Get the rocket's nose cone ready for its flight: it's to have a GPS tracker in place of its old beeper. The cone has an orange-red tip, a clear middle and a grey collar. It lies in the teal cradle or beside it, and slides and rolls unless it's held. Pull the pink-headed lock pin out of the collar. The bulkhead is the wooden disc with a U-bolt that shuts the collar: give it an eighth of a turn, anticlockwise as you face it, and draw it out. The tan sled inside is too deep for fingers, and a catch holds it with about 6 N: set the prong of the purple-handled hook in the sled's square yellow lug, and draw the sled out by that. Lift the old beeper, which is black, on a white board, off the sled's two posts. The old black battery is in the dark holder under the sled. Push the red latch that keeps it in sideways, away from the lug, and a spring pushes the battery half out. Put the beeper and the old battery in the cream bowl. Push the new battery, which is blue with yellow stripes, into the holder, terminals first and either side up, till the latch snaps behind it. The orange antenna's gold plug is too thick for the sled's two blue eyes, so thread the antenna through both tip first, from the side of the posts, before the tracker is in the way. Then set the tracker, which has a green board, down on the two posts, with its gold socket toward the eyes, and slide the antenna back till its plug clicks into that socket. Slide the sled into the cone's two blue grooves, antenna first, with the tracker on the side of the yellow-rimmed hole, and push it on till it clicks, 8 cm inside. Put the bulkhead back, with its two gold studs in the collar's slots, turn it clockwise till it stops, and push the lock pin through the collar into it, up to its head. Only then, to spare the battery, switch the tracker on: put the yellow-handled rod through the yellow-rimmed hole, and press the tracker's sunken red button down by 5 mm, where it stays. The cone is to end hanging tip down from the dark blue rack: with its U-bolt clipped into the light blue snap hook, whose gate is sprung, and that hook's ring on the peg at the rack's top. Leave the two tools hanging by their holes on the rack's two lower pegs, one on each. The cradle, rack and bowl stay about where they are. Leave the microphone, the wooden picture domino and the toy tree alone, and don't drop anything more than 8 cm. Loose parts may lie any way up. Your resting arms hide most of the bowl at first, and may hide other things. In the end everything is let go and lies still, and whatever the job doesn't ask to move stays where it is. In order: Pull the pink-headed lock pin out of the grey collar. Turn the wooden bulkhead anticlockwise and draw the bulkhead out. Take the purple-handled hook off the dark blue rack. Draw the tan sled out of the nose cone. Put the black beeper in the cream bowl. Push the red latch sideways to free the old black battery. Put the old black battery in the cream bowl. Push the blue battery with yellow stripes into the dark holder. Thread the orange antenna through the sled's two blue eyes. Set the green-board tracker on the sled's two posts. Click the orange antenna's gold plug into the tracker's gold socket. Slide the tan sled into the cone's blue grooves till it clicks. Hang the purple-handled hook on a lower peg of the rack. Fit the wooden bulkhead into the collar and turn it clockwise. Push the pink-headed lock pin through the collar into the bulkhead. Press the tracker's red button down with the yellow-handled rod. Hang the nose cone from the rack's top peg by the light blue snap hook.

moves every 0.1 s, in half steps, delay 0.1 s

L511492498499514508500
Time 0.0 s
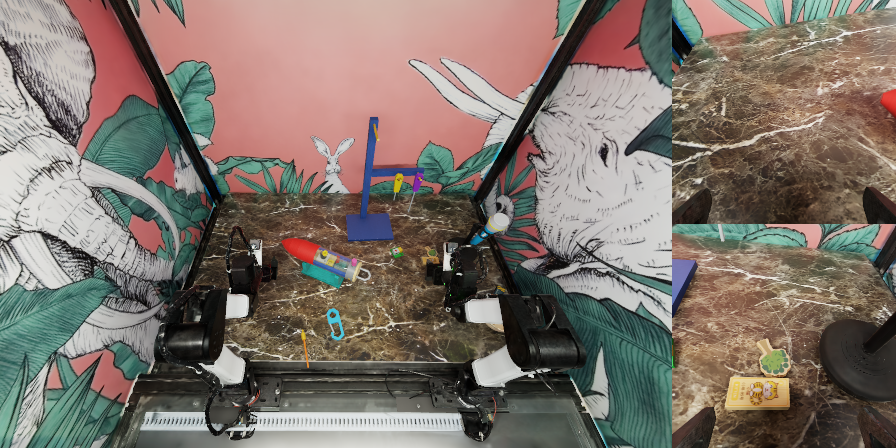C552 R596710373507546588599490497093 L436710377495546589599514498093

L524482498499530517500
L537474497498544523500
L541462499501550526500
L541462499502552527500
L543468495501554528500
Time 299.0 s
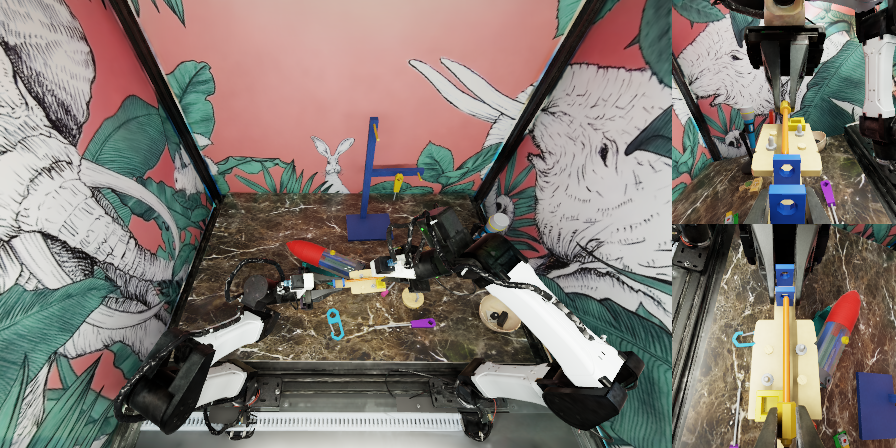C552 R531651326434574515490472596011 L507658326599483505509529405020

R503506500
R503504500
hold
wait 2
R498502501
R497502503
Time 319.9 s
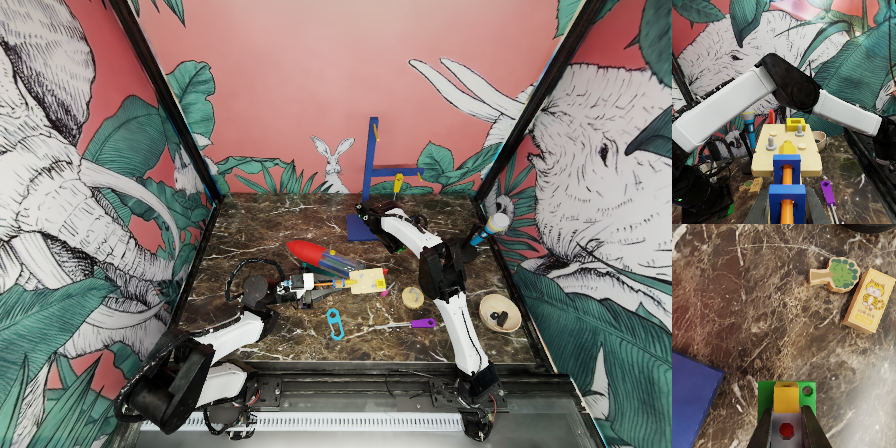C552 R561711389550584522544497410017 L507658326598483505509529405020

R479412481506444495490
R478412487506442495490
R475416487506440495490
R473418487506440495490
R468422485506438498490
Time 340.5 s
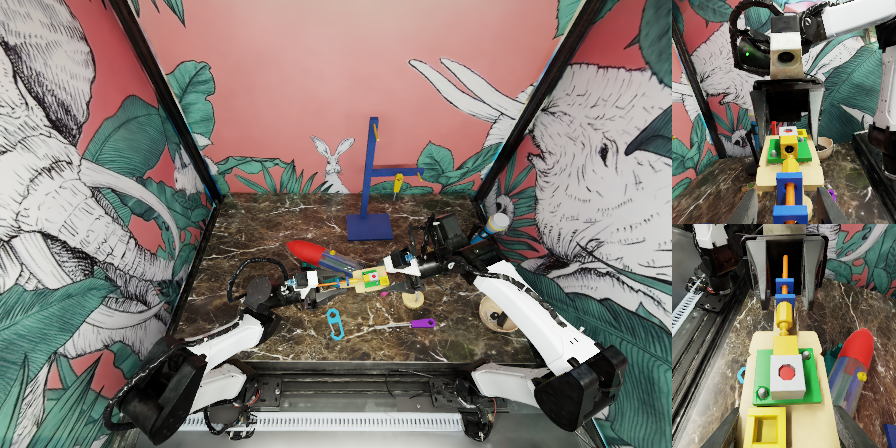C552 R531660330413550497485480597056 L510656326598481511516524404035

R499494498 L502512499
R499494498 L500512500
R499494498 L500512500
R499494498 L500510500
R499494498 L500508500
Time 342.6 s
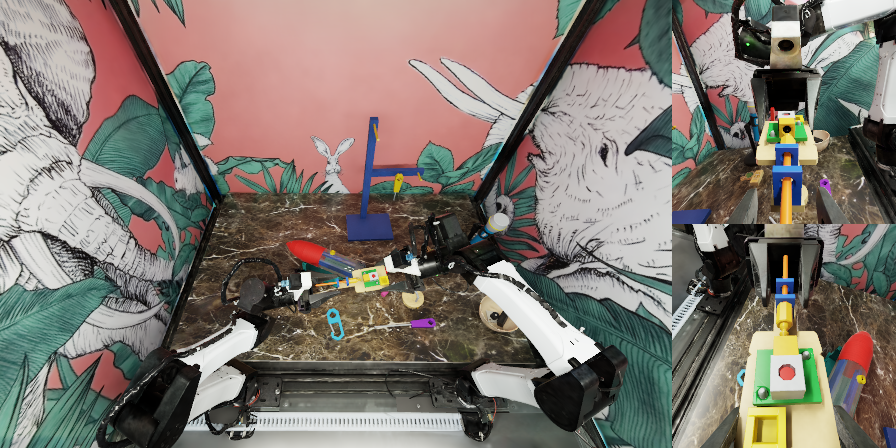C552 R530659330413549497485479597056 L505658325598485512515522404035

L479478494499494530500
L482480497498492534500
L489506502489494530500
L488528505483492533500
L485528507483490533500
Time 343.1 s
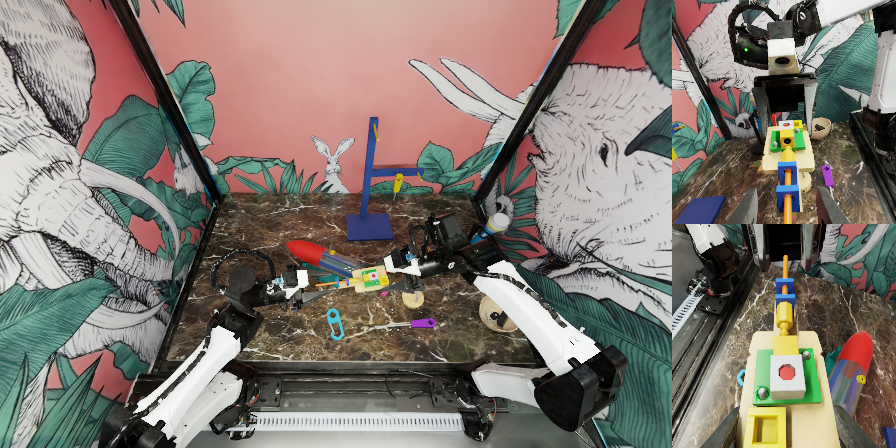C552 R530659330413549497485479597056 L502651323599498515515527405035

L482512507489488530500
L482504500492490533500
L481504493490492535500
L485506492492494528500
L489512494494496518500
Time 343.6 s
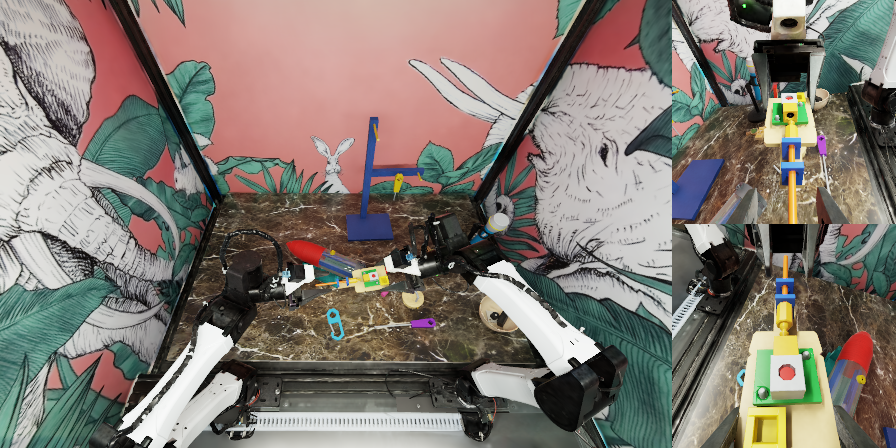C552 R530659330413549497485479597056 L500653324597517519515522404035

L493516495496498511500
L495504497
L496494498
L497488500
L498486501
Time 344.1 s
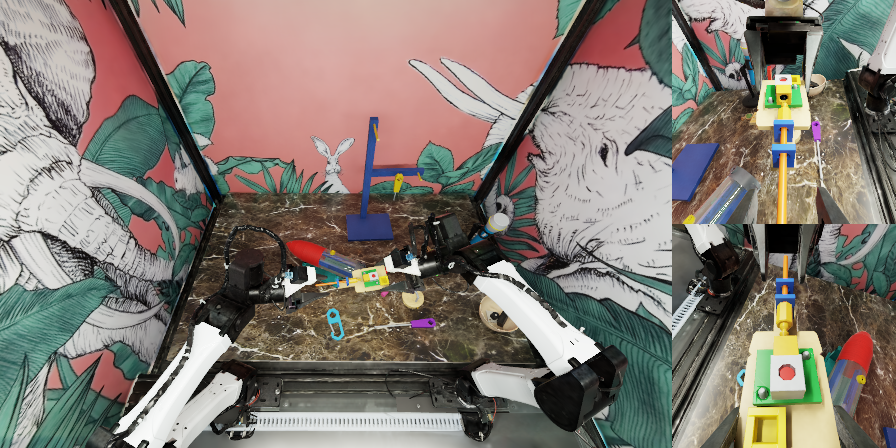C552 R530659330413549497485479597056 L499656323595525519514519403035

L500486503
L498490501
L498494501
hold
hold
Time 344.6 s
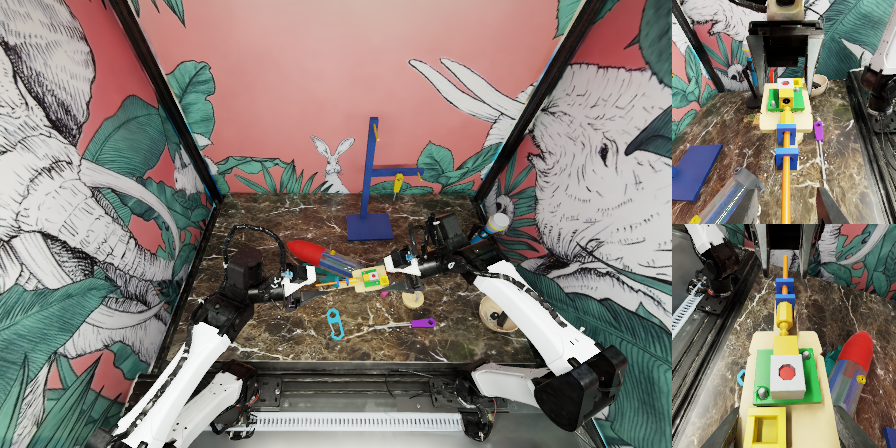C552 R530659330413549497485479597056 L499655324595524520515521403035

hold
hold
L502498499500500500464
L502498499500500500464
L502500499500500500486
hold
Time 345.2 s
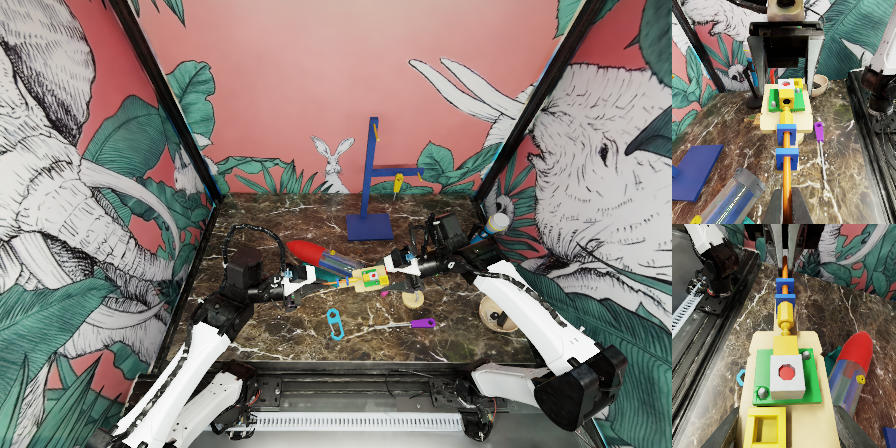C552 R530659330413549497485479597056 L499655324595524520515521403004

hold
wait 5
L502502499501502492496
L503504497503506485496
L507506502503506485496
L511506504501506489496
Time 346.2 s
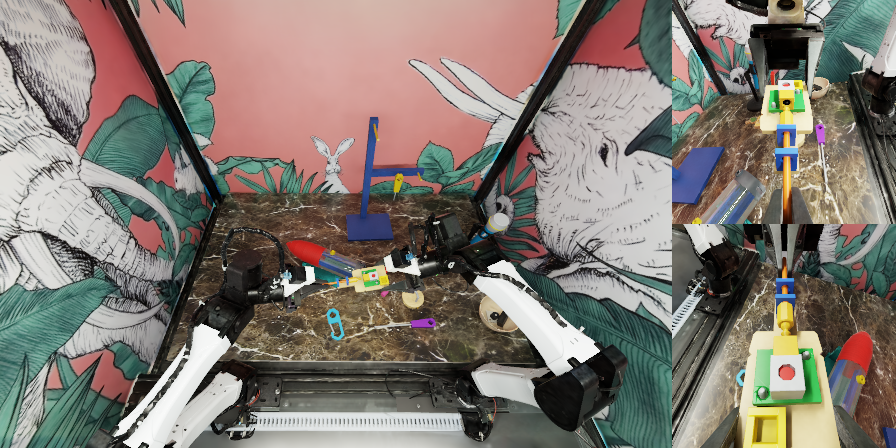C552 R530659330413549497485479597056 L499655324596521520515522404004

L512504505501504492496
L515500505500502494496
L518498508
L516496510
L515494508502500496496
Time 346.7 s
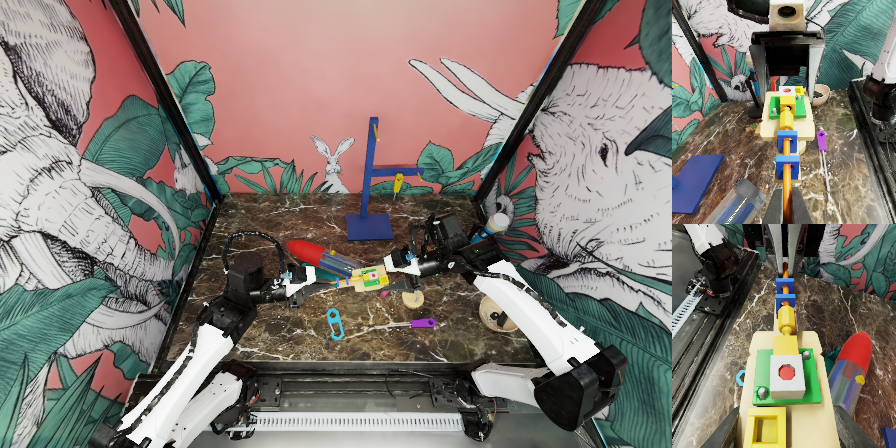C552 R530659330413549497485479597056 L501655324596518519515522404004

L517490507505498496496
L517488507
L517492507
L518494506502500499496
L514496504
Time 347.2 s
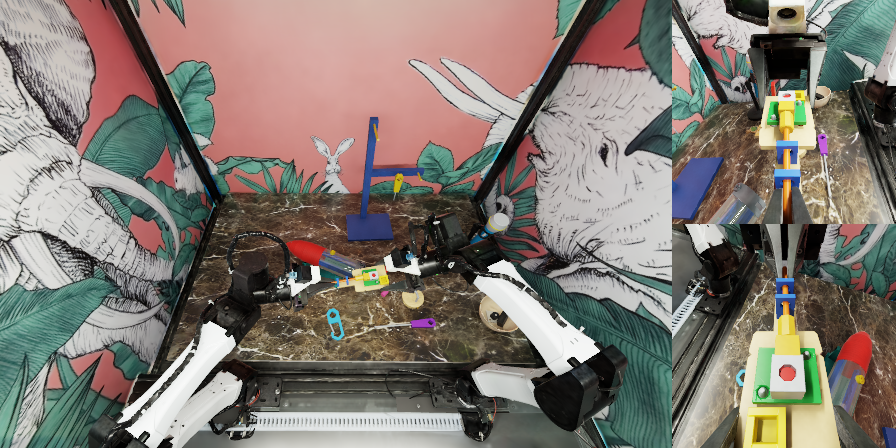C552 R531659330413549497485479597056 L503655325596517520516522404004

L510494505
R497498497 L508492503
R497498497 L508492503
L508492503
R497498497 L508492503
R497498497 L507492502
R497498497 L507490502
R497498497 L503492500
R497498497 L497492500
R497498497 L498492501
R497498497 L498494501
R497498497 L500496500
R497498497 L500494500
R497498497 L502494499
R497498497 L500494500
R497498497 L500494500
L502494499
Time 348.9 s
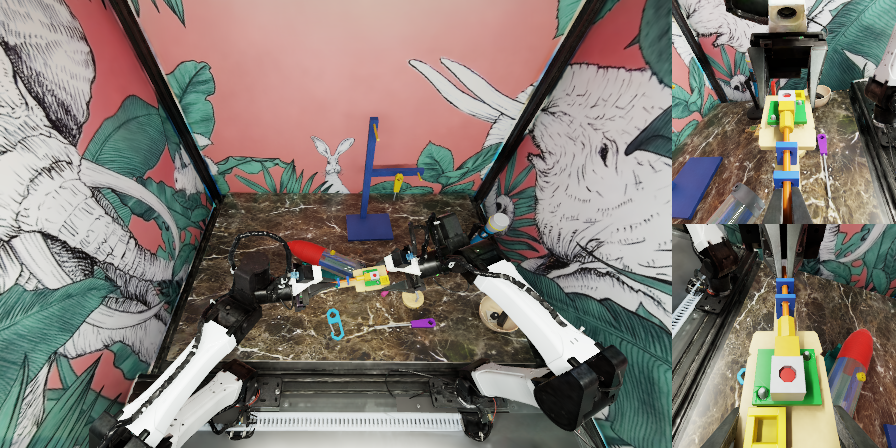C552 R531659330413549497485480597056 L503655325596518520516522404004

L502494499
L502494499504502499526
L500494500503502497526
L502494499503502497519
R505498506
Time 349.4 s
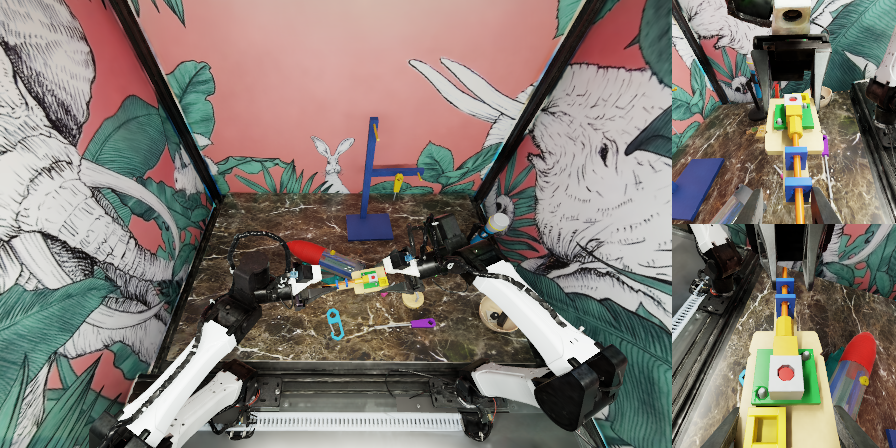C552 R530659329413549496484480597056 L503655325596517520516522404029

R505498506 L502498496
R504500505
R504500505
L500504497
L500506497
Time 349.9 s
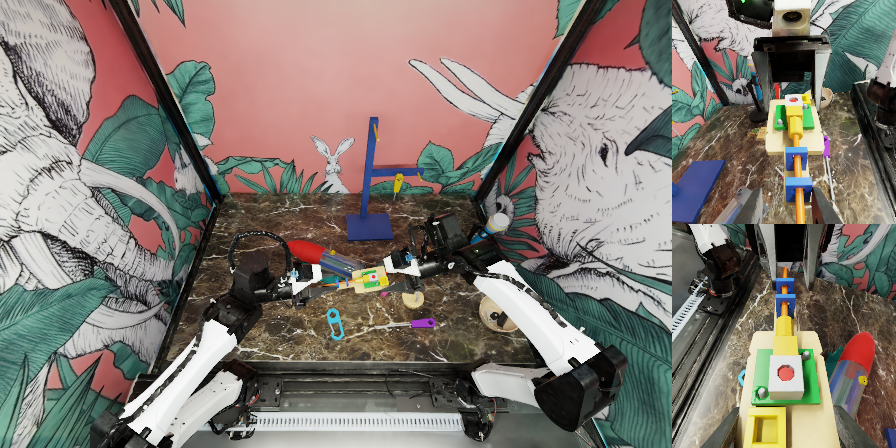C552 R530659329413549496484480597056 L504654325597516520516523404029

L500504497
L500506497
L500506497
L499506498
L499506498
L500506500
L500506503
L498506504
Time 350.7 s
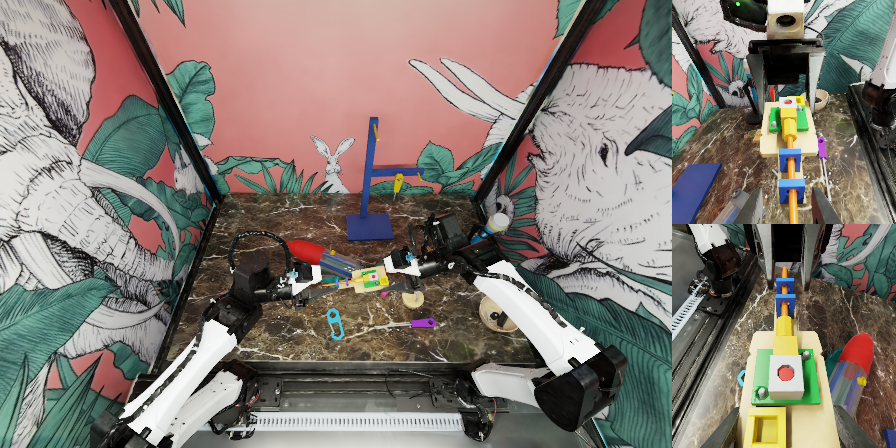C552 R530659329413549496484479596056 L504654324597516518514523404029

L498506504
L498506504
L498506504
L498506504
L498506504
L498506501
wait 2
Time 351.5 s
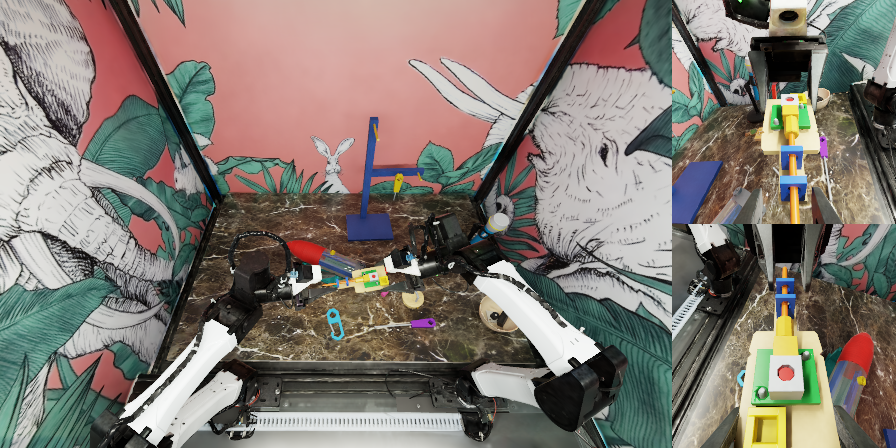C552 R530659329413549496484479596056 L504655325597516519515523404029

hold
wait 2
L475504492498502501500
L450510485
L425506483503502503540
L418502476505506503540
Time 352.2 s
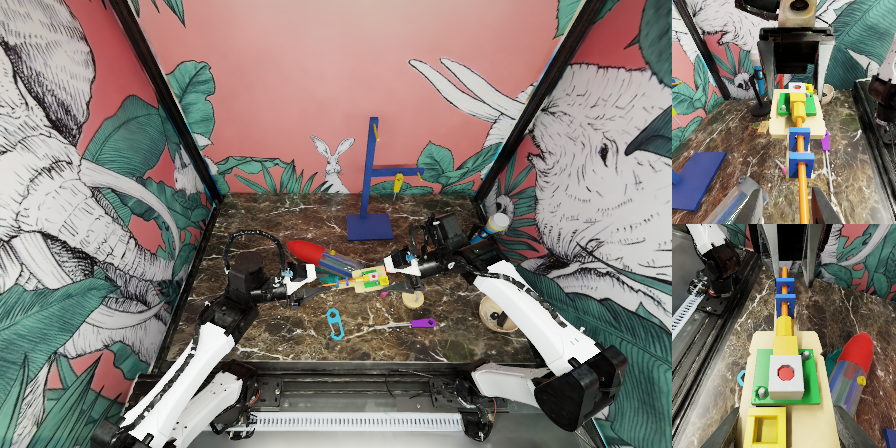C552 R530659329413549496484479596056 L498656326596518523519521404039

L437500473505512503540
L457512484512508514524
L472528498520504523514
L471546515524496534500
L467556529525488542500
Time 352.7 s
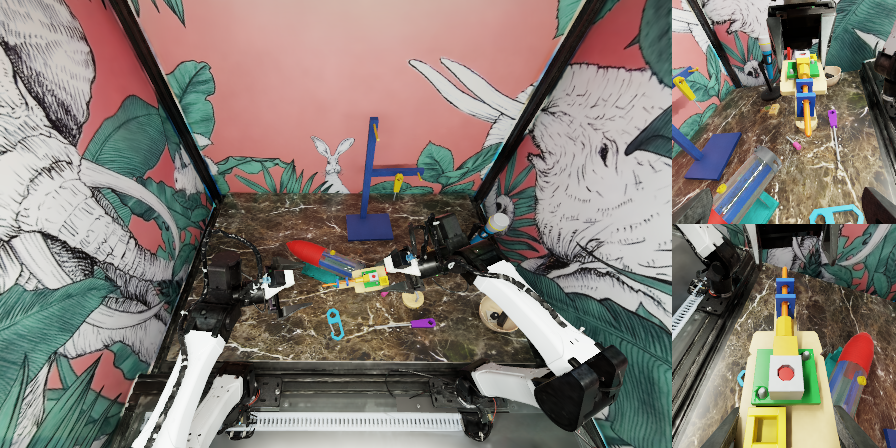C552 R530659329413549496484479597056 L486659326593524527520529406092

L466556534529488546500
L469554535531490548500
L470550539533490548500
L471548543535492549500
L471544546535492549500
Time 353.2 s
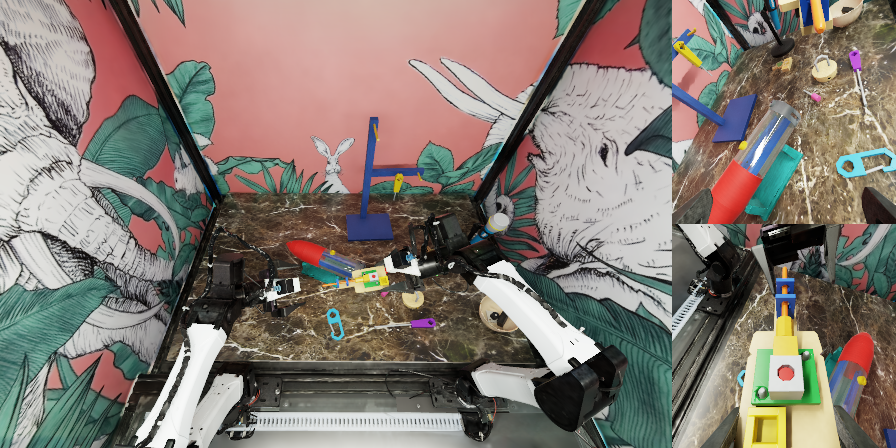C552 R530659329413549496484479597056 L481671332582543539517547413092

L477546546533494551500
L479544550533496551500
L482540553532496552500
L486532560533496551500
L491526566533496551500
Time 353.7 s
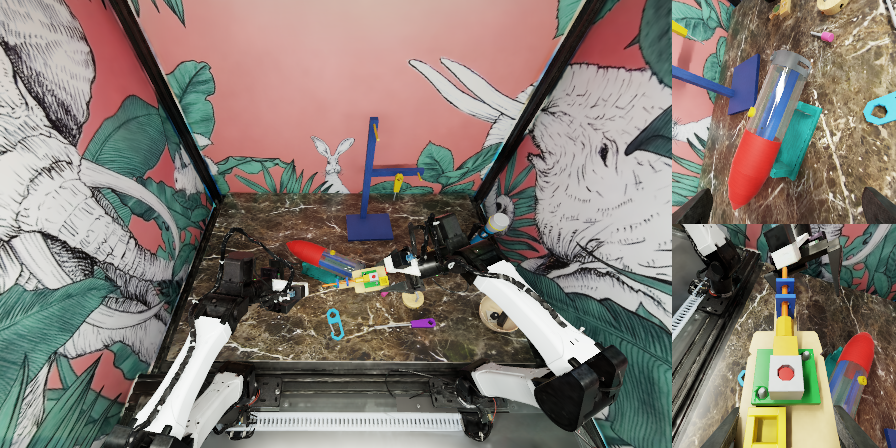C552 R530659329413549496484479597056 L478681339565558549502563422092

L502516575533498551500
L511510583535498549500
L523498594535498547500
L528486597535496541500
L525480584532496531500
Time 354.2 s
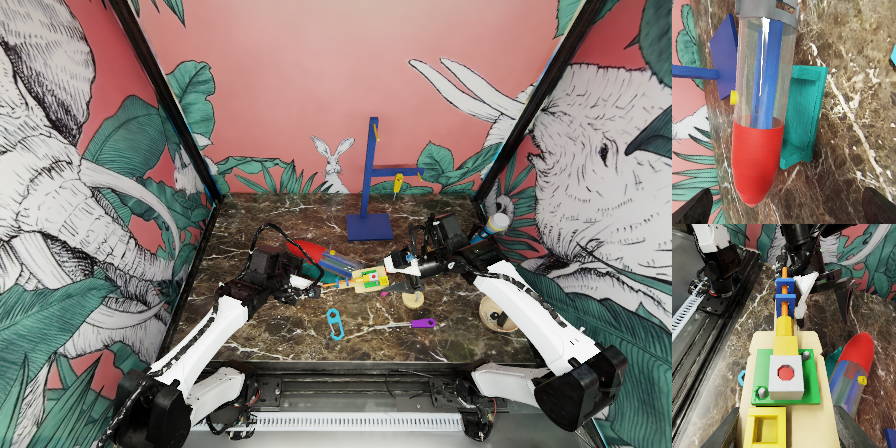C552 R530659329413549496484479597056 L481691350545571554479567429092

L521482574527496522500
L520484562522496513500
L523488557518498508500
L521484545515500505500
L519486537514500501500
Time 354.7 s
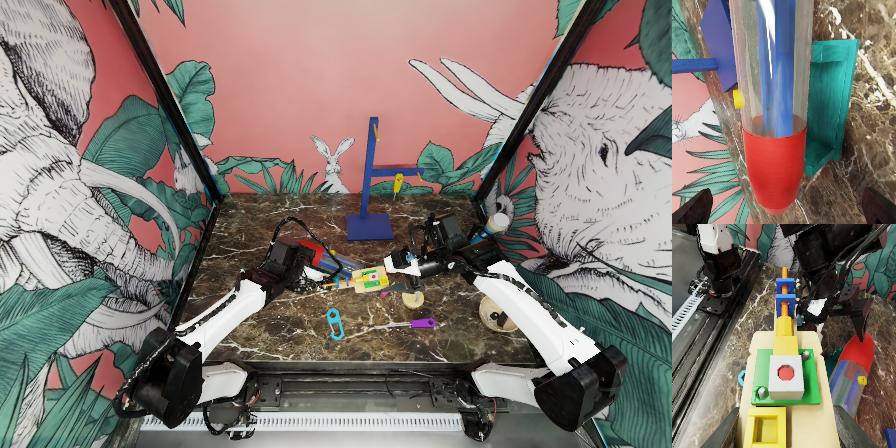C552 R530659329413549496484479597056 L484694359534573560469568434092

L518486530511502498500
L518490524509502498500
L517496520506504498500
L517496520505504496500
L518498518505504496500
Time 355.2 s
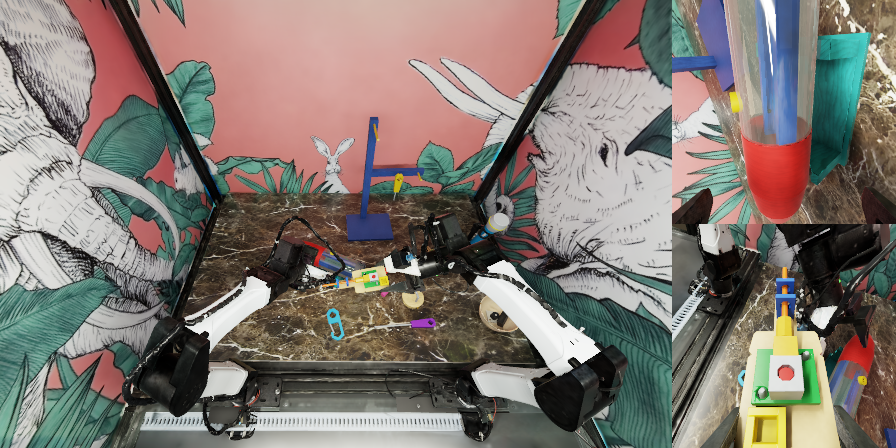C552 R530659329413549496484479597056 L485696362532573561469569434092

L517496517505504496500
L516490515506504495500
L515486514506504495500
L513486512506504495500
L515488511505504496500
